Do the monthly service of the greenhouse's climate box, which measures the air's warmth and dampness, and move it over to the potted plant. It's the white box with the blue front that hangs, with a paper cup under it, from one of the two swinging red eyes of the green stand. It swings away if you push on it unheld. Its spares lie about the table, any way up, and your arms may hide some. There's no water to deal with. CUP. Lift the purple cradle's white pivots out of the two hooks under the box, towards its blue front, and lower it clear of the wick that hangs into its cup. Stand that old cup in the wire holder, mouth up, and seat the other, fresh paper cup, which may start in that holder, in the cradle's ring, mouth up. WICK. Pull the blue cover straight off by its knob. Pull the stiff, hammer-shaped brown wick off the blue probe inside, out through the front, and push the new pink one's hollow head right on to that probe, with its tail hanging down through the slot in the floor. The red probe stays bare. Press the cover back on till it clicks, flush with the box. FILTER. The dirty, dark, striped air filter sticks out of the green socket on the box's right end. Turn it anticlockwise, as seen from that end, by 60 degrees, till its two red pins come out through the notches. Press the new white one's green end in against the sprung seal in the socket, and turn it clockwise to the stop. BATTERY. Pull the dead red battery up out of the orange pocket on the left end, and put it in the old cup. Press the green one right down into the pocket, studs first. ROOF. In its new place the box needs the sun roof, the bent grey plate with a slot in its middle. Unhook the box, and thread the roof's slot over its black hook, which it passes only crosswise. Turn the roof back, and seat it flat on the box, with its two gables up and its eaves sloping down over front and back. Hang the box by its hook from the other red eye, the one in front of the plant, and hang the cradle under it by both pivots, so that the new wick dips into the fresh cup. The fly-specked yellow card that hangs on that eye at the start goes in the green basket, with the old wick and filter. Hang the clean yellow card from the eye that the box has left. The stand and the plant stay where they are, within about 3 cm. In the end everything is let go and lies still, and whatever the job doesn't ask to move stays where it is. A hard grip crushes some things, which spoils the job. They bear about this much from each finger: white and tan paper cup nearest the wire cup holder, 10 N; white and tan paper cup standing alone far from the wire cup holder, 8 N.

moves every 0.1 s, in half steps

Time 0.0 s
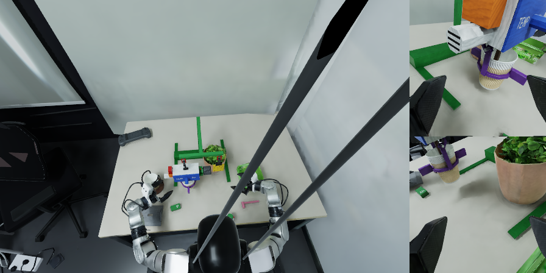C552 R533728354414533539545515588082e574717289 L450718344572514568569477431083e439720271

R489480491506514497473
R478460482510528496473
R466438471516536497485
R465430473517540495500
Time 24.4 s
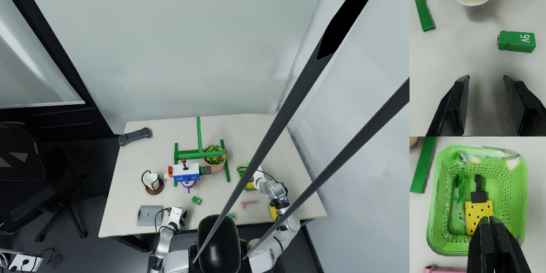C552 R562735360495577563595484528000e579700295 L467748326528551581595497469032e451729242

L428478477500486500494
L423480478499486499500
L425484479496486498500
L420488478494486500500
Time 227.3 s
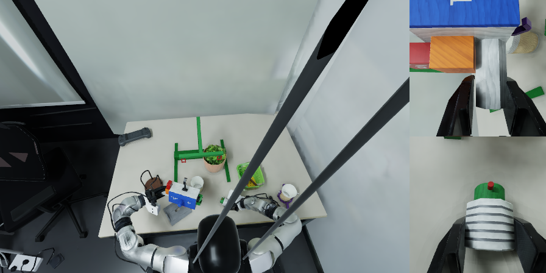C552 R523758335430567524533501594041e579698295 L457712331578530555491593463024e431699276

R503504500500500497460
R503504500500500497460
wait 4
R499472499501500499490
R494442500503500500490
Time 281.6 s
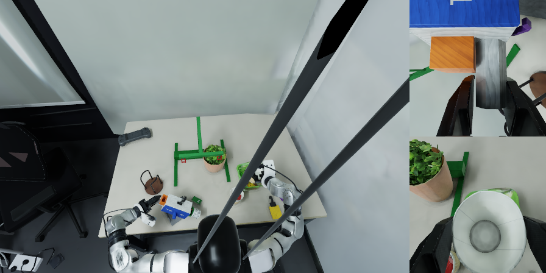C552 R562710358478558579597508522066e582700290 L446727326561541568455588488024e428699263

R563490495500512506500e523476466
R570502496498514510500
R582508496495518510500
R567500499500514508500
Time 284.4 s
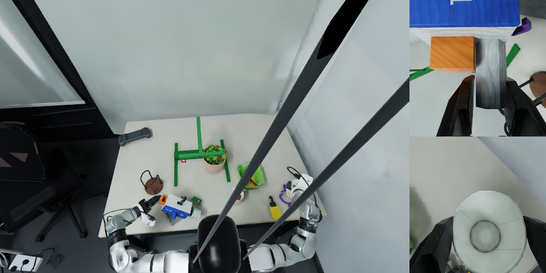C552 R612724345537564568589499454066e588703275 L446727326561541568455588488024e428699263

R506492500
R506494500
R504492502
R504494499
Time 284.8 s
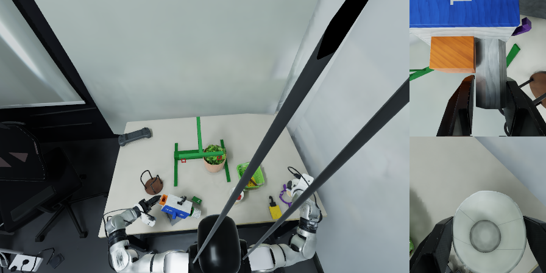C552 R612723345537563568588499453066e588703275 L446727326561541568455588488024e428699263

R503496500
R503496500
hold
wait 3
R497514506
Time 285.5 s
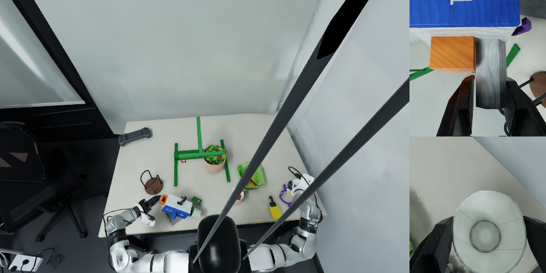C552 R612723345537563568588499453066e588703275 L446727326561541568455588488024e428699263

R492530510
R494548508
R496556504
R499540501
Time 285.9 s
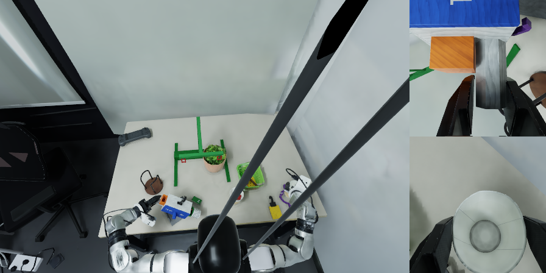C552 R612730346537563568588500452066e587706274 L446727326561541568455588488024e428699263

R499536501
R499534501
R497540500
R499526499
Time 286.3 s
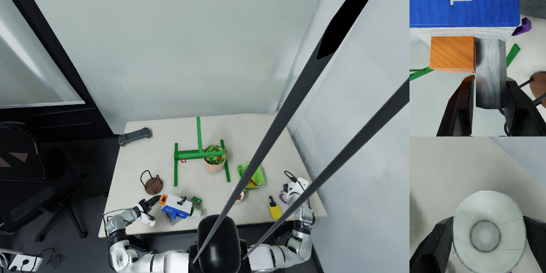C552 R612735346537563568588500452066e586709274 L446727326561541568455588488024e428699263

R499524499
R497522497
R496526498
R497524497
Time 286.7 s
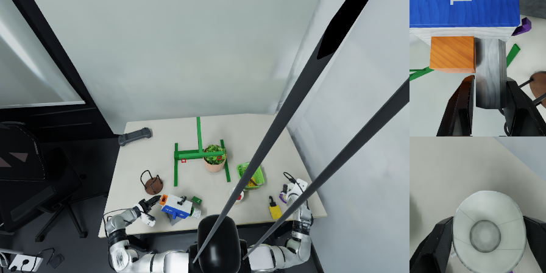C552 R612738346537563568588500452066e585710273 L446727326561541568455588488024e428699263

R497524500
R499526499
R499522499
R497514497
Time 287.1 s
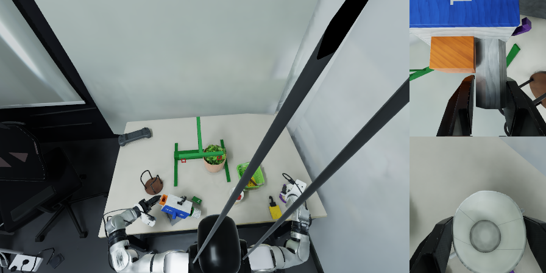C552 R612740346537562569588500452066e585711273 L446727326561541568455588488024e428699263

R499510496
R497508497500498500516
R497506500500498500516
R497506500500498500510
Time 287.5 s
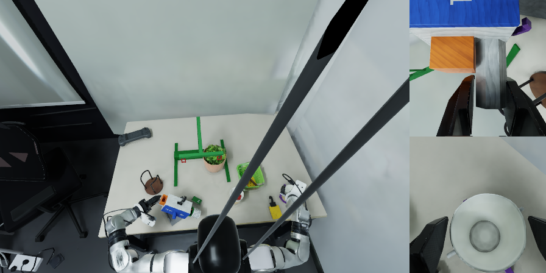C552 R612741346537563569588500452081e585711273 L446727326561541568455588488024e428699263

R497504500
R497504500
hold
hold
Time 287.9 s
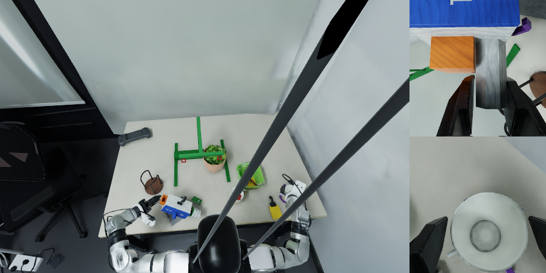C552 R611741346537563569588500453081e585711272 L446727326561541568455588488024e428699263

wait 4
R495490491
R490482482
R486472475
R483468478
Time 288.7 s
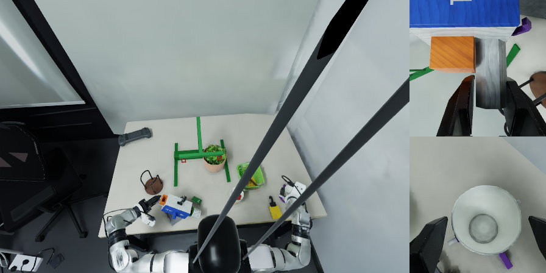C552 R610740343537563568588498453081e585711270 L446727326561541568455588488024e428699263

R478470479503496500500
R475474482503492500500
R470482484504488499495
R465486488503484497495
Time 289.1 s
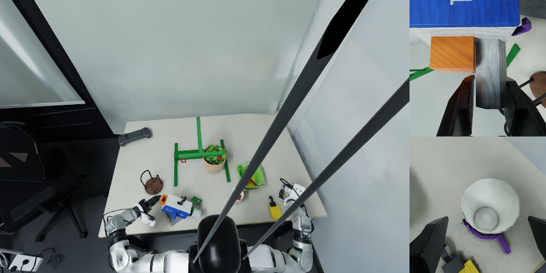C552 R606736339534562570591498458079e586711265 L446727326561541568455588488024e428699263

R461490490504482496495
R458490489504480496495
R457494488504478496495
R458494487504478496495
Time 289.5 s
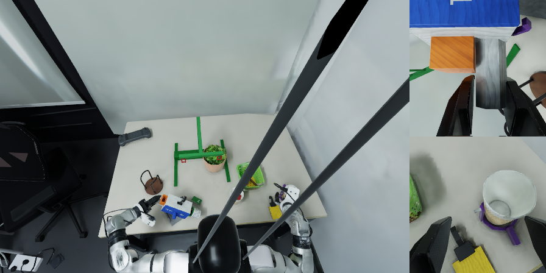C552 R598736337526561575595496469072e585712261 L446727326561541568455588488024e428699263

R453500483506476495495
R447502483507474496495
R434506481507468496495 Le499490499
R427508479507464499495 Le499488499
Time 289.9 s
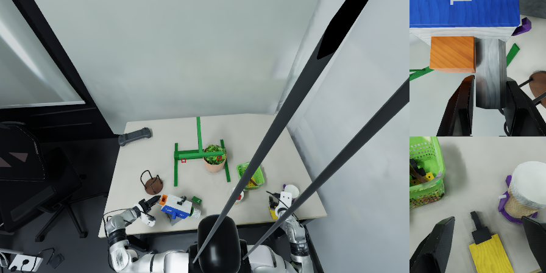C552 R588737333514558580599495486066e584713255 L446727326561541568454588488024e428699263

R450506486504476499495
R447512489503474500495 L503498500
R438518486503472503495
R439520483501472504495
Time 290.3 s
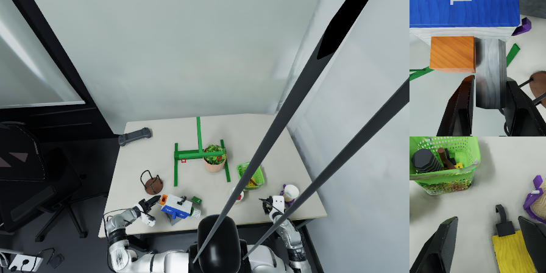C552 R577739331500556583600496503059e583713250 L446727326561541568455588488024e428698263

R433518482501472504495
R427520482501470504495
R432522481500472506495
R430522482501472507500
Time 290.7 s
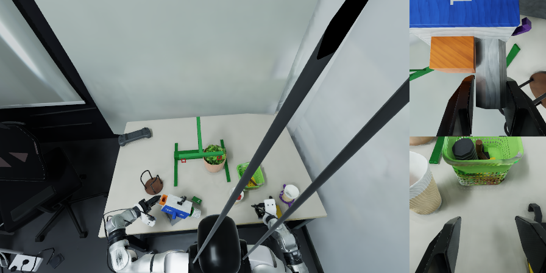C552 R565742329484555582598499520053e581714248 L446727326561541568455588488024e428698263

R424522482500470508500
R425522479500472508500
R422520479497470508500
R417518480498470510500
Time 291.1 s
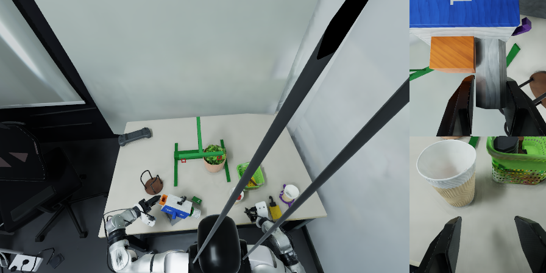C552 R552745326467553578593503537052e580715248 L446727326561541568455588488024e428698263

R417520480498470510500
R416520482498470510500
R413518481497470508500
R412518483497470508500
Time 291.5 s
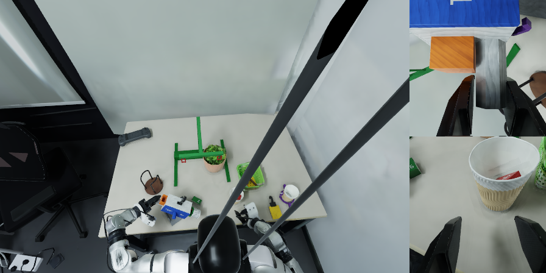C552 R538747325452551571585507553052e579718252 L446727326561541568455588488024e428698263

R409520483497468506500
R409524485497468503500
R416528487494470500500
R418530493494468497500 L489498512503492497490
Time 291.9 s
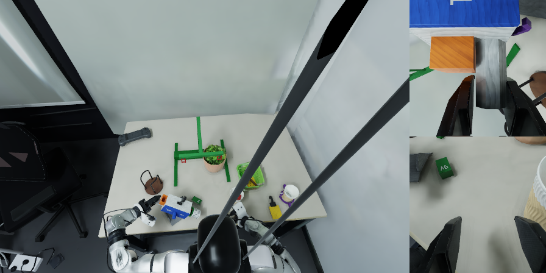C552 R523748325438549562573507568052e577723260 L446727326561540568455588488024e428698263

R418530501496468496500 L479496527507484496490
R426530505497470494500 L471496534509480495490
R427530512499470496500 L468496537509478495490
R431526516500470494500 L470498535507478493490
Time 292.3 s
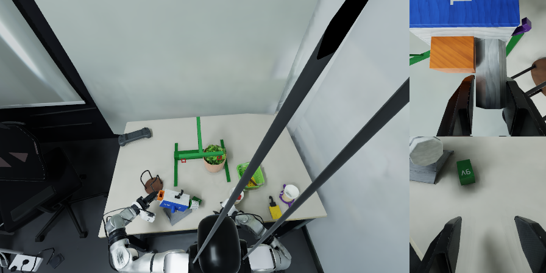C552 R509751328429549551560504580052e573726271 L442726331554536576458590488024e428699264

R435522521500472497500 L473496533507480493490
R456518510499480499500 L482498522506486495490
R464516508499484499500 L485498519504490496490
R466510510503486500500 L488498519504490496490
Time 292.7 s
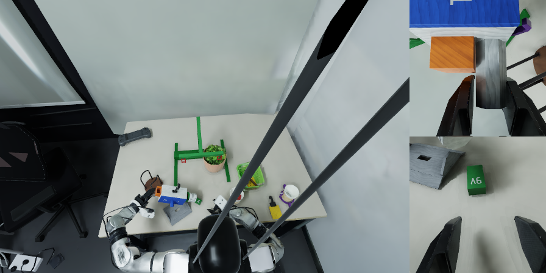C552 R502753331424550542550502586052e568727280 L438725336548531582462592488024e429701266

R464504514503486500500 L486500518504490496490
R470504511501486501500 L488502514501492499490
R474504507501488501500 L491498514503494497490
R478504506501490501500 L494498511503494497490
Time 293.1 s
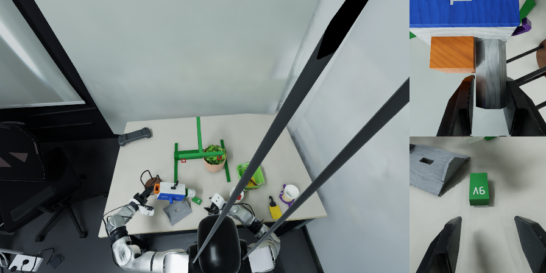C552 R498754333422549538544501590052e566727284 L436725338545529585463592488024e429702267

R478502506501492501500 L495502510501494499490
R478500506501492501500 L495500510
R477498507501492501500 L497496511504496499490
R480498505501492501500 L498498510
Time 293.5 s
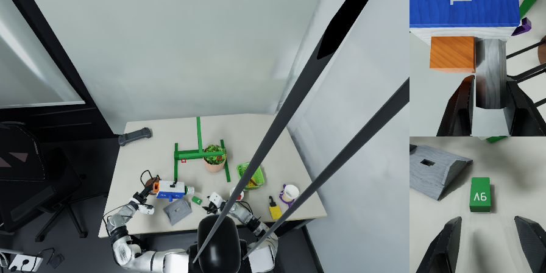C552 R495754335420549535541501591052e564727286 L435724340542528586464593488024e429702267

R486498502 L500502506
R490498498
R492496500
R492496500
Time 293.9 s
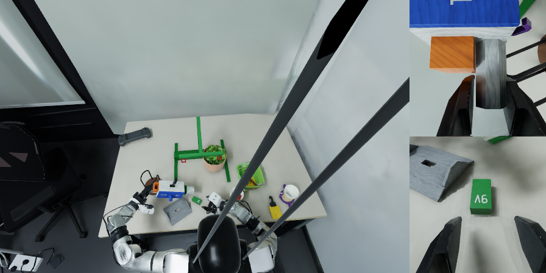C552 R494755335419548534539501592052e563727287 L435725340542528587465593488024e429703268

R493496498
R496498498
hold
hold
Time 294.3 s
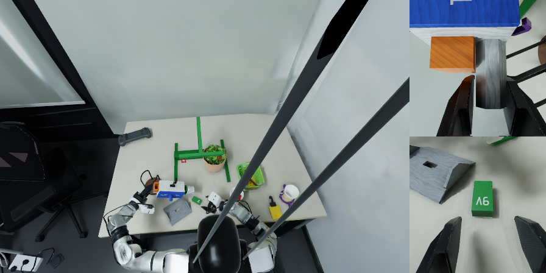C552 R493754335419548534539501592052e563727287 L435725340542528586464593488024e429703268

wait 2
R490508501501504499500
R480516502503508497500
R480522505502510496500
R486520502502508496500
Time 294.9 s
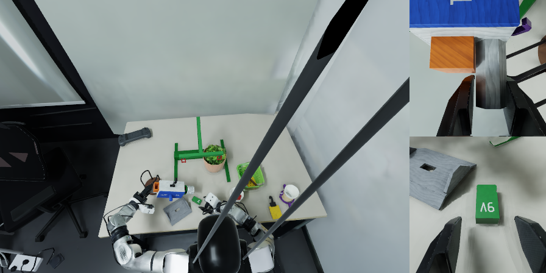C552 R490756335420548537542499591052e560728287 L435725340542528586464593488024e429703268

R490518504500506497500
R491514505
R488514505
R487512506
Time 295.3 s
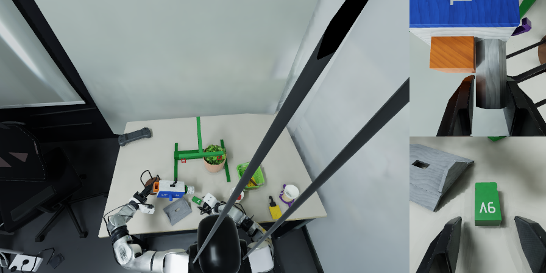C552 R489758336422549539544499590052e558729287 L435725340542528586464593488024e429703268

R488512508
R493510504
R499508501
R501508499
